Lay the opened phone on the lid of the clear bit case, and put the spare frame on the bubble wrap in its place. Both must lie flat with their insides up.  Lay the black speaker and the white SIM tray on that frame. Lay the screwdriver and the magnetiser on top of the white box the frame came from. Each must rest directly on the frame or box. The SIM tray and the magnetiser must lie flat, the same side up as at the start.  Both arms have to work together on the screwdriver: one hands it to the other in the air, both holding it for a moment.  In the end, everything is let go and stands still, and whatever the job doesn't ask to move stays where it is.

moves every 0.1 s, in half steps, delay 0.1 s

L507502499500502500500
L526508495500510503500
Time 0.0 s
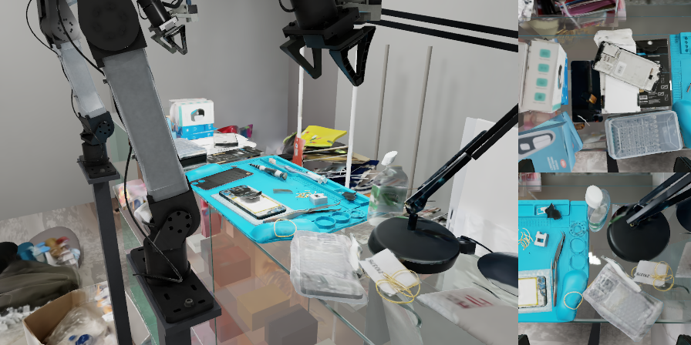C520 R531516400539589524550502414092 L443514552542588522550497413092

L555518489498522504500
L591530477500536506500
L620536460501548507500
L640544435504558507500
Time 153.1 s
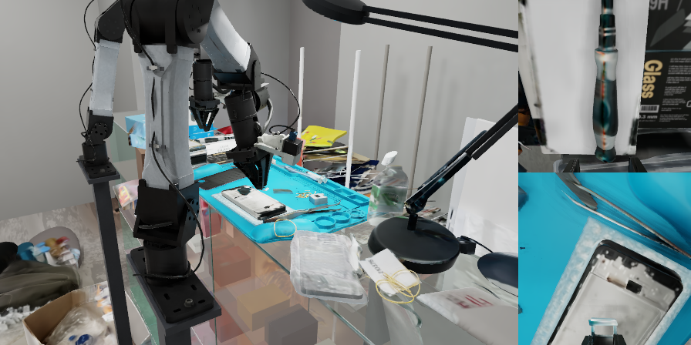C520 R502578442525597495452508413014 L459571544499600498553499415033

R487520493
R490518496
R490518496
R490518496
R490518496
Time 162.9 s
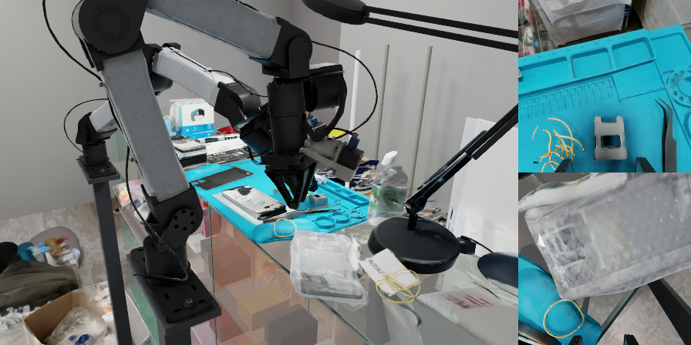C520 R517567397513599493453500412027 L532580449567571521529501404042

L513520499
L511522503
L511516506
L511512506
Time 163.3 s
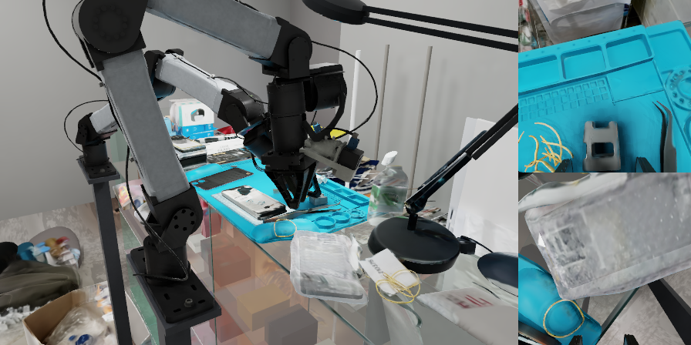C520 R517567397513599493453500412027 L533583448567571521529501404042

L511512506
L513514507
L511512509
L511512512500500503500
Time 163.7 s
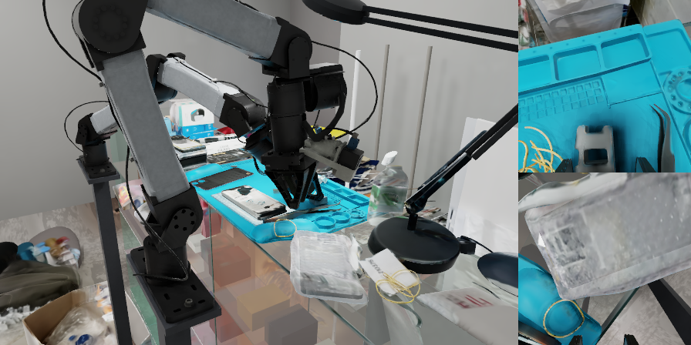C520 R517567397513599493453500412027 L535585447568570521529501404042

L512512513
L511510514
L505512517
L502510517
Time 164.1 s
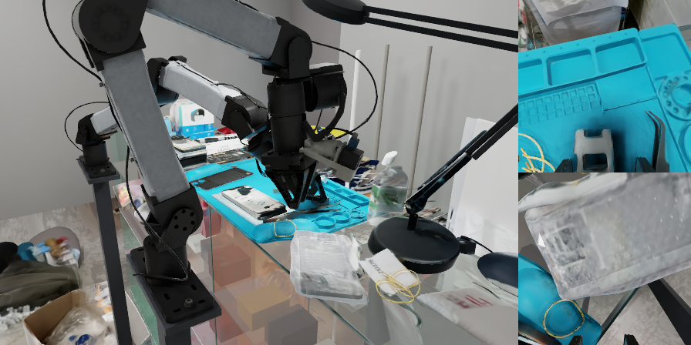C520 R517567397513599493453500412027 L536585446569570520529500404042

L501510516
L501510516
L501508516
L502506514
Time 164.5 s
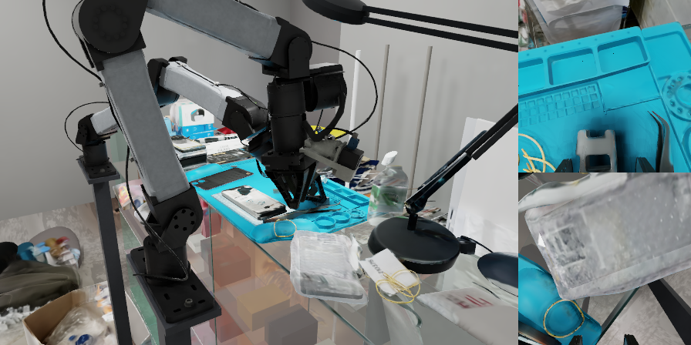C520 R517567397513599493453500412027 L536586447568570521529500404042

L501504507
hold
L497502497
L497502497
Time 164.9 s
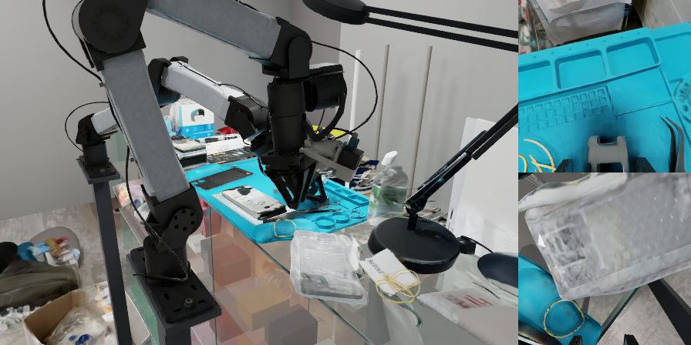C520 R517567397513599493453500412027 L537586449567571521529501404042

hold
hold
L499502499500500500470
L499502499500500500470
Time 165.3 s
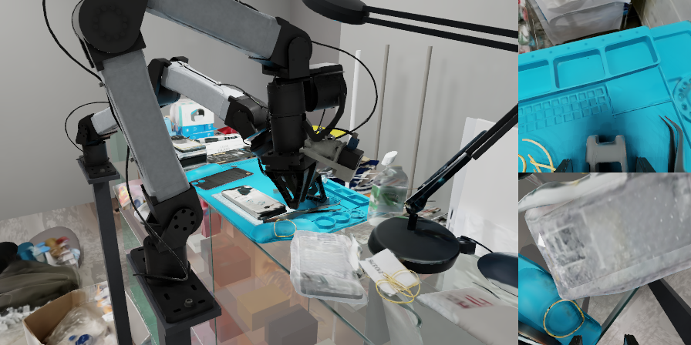C520 R517567397513599493453500412027 L537586449567571521529501404035

L499502499500500500485
L499502499500500500487
L499500499500500500487
L499500499500500500487
L503484497
L510468496
L502440514
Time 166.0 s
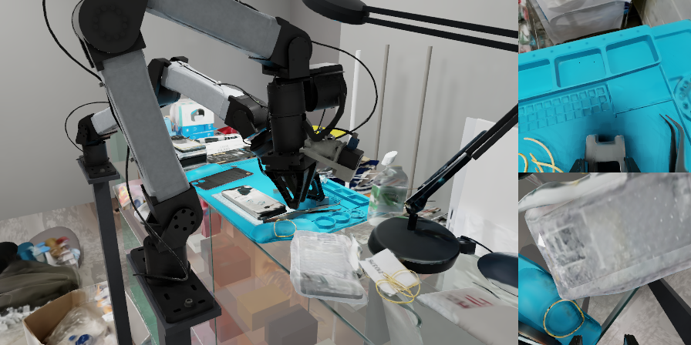C520 R517567397513599493453500412027 L536586449566572522529503404026

L495416535
L475418560
L471402574496498490490
L468400580495496489490
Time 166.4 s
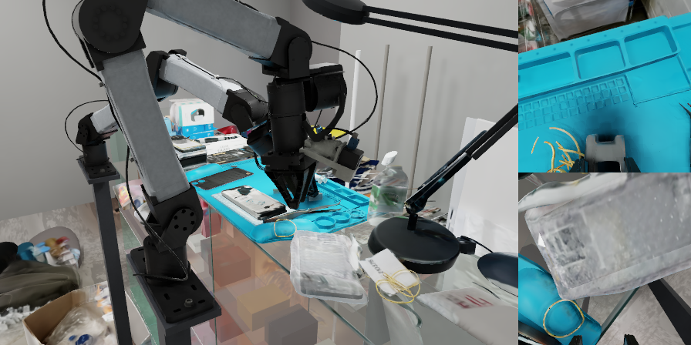C520 R517567397513599493453500412027 L533584454564574522528504404026

L476418556497498491490
L473438556496498493490
L466452560496500493490
L459454575
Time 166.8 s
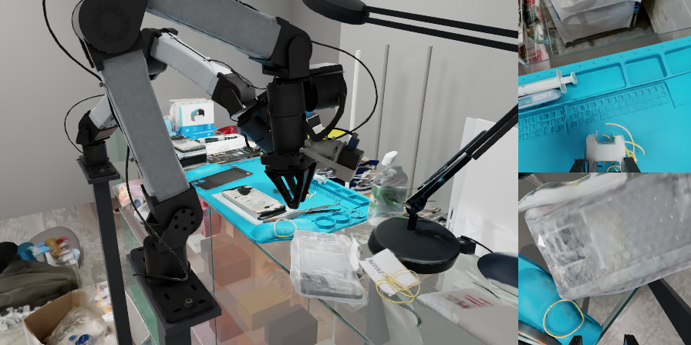C520 R517567397513599493453500412027 L527578464565573522530503405026

L473446562499498493490
L476442562497498491490
L470446562497498491490
L461452575497498494490
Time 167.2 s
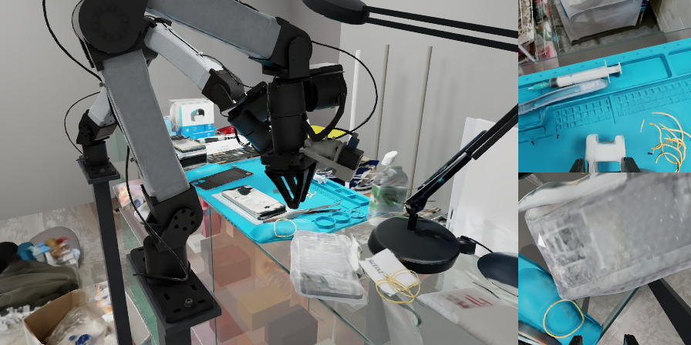C520 R517567397513599493453500412027 L520577475564573523531503405026

L475452560497498491490
L475452560497500491490
L470456562497500491490
L461458575497500494490
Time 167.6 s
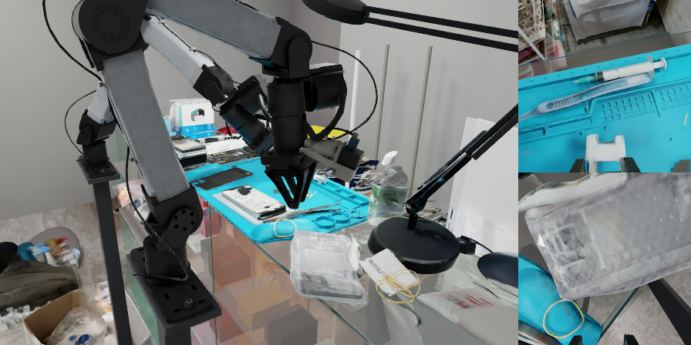C520 R517567397513599493453500412027 L516576485564573524533503406026

L475456560497500491490
L475456557497500491490
L469460557499500493490
L459464573
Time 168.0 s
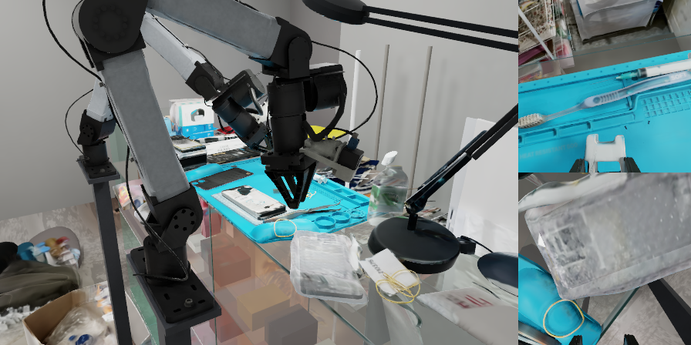C520 R517567397513599493453500412027 L509574496563573525534503406026

L472462557499500493490
L473462556497500491490
L469464557497502491490
L460466571497500494490
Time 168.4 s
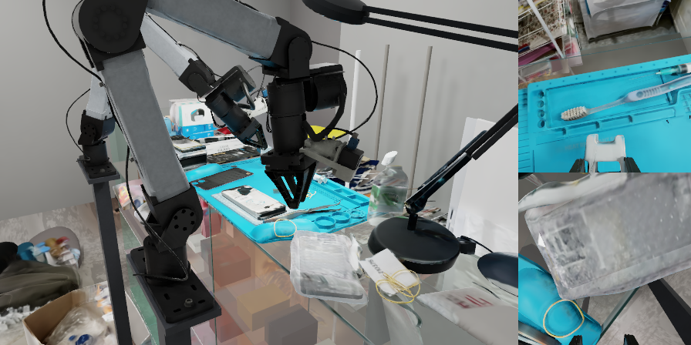C520 R517567397513599493453500412027 L504573507563573526536502407026

L460464577499500493490
L461464575499502493490
L463470566499504493490
L463472566499504493490
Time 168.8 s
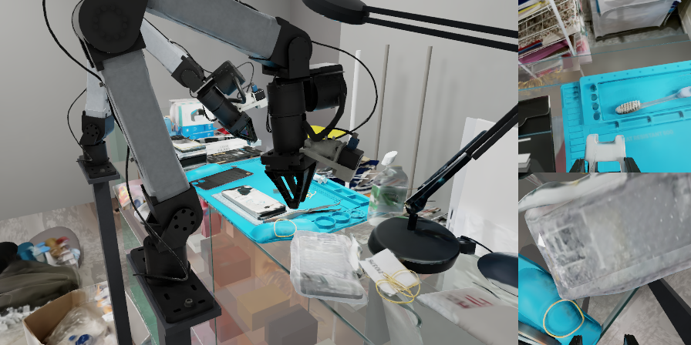C520 R517567397513599493453500412027 L498572519563573527538501408026

L462472564500504494490
L466472557500504494490
L467472559500504492490
L465476561500504492490
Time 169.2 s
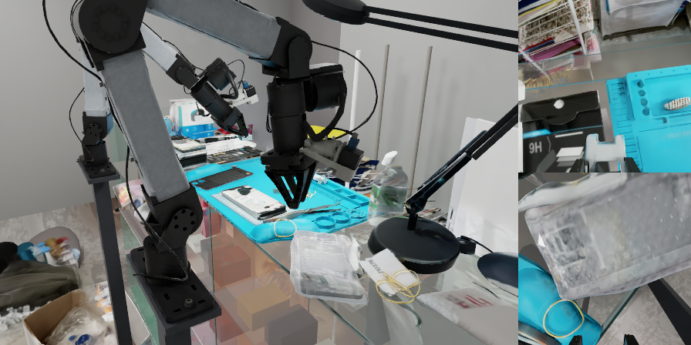C520 R517567397513599493453500412027 L491571532562573528540501408026

L471478550500504494490
L469478552500506494490
L469478554499506493490
L474480542500506492490
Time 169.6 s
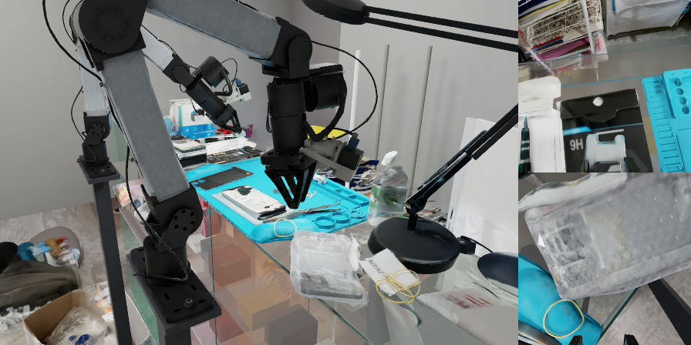C520 R517567397513599493453500412027 L485571543561574529542501409026

L475480540502506493490
L472480543502506493490
L466482557502504493490
L466484557502504493490
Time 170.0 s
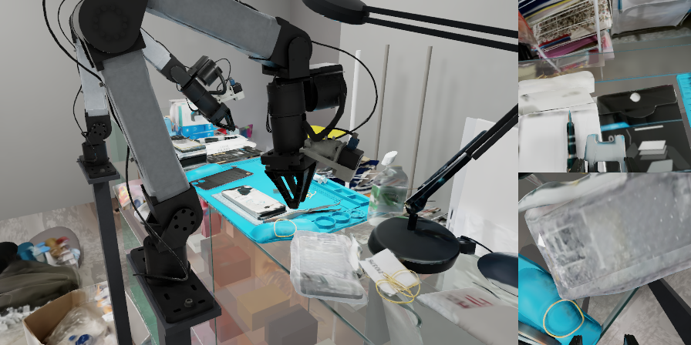C520 R517567397513599493453500412027 L480572551561574529542500409026

L472488549502508493490
L475492543502508493490
L478500535502508493490
L481510529500508494490
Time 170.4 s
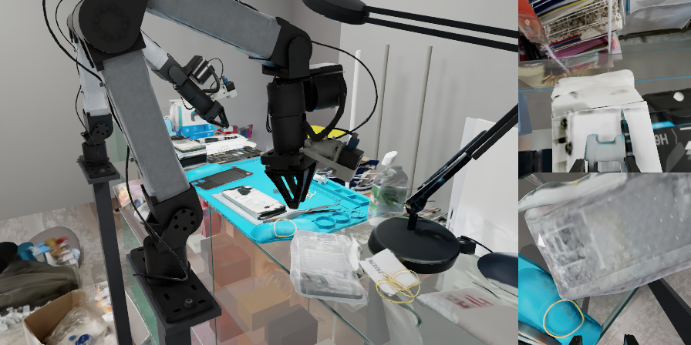C520 R517567397513599493453500412027 L475572562562572530543500410026

L487512515499508496490
L491520505499508499490
L494520500499506499490
L494520503
